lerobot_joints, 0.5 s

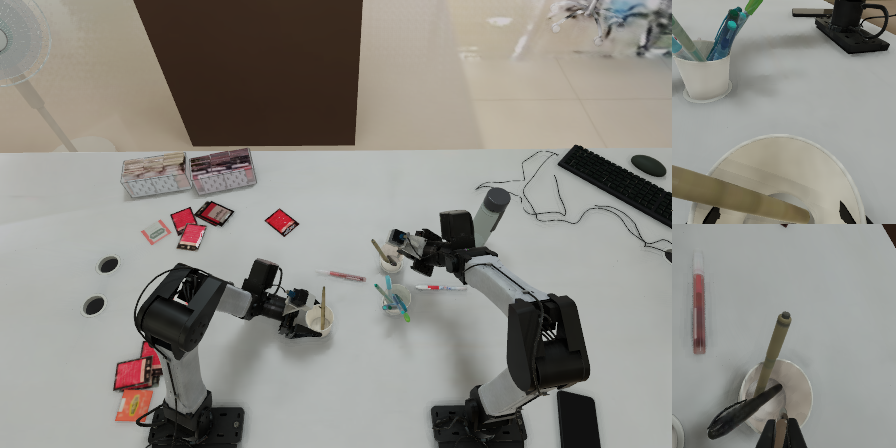R joints 9 92 54 -12 -29 -58, 386 -168 115, 49 56 -67, 87 -35 34, 8. L joints -23 110 39 12 70 57, 226 43 41, -20 -93 -30, -98 21 1, 63. Camera -128 7 976, 57 -1 -82, -1 -100 0
{"right_j1.pos": 8.7, "right_j2.pos": 91.6, "right_j3.pos": 54.1, "right_j4.pos": -12.2, "right_j5.pos": -28.8, "right_j6.pos": -57.5, "right_grip.pos": 9, "left_j1.pos": -23.0, "left_j2.pos": 110.0, "left_j3.pos": 38.5, "left_j4.pos": 11.9, "left_j5.pos": 69.7, "left_j6.pos": 57.1, "left_grip.pos": 66}

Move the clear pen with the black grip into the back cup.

{"right_j1.pos": 8.3, "right_j2.pos": 92.7, "right_j3.pos": 53.8, "right_j4.pos": -12.4, "right_j5.pos": -30.7, "right_j6.pos": -57.5, "right_grip.pos": 2, "left_j1.pos": -23.0, "left_j2.pos": 110.0, "left_j3.pos": 38.5, "left_j4.pos": 11.9, "left_j5.pos": 69.7, "left_j6.pos": 57.1, "left_grip.pos": 64}
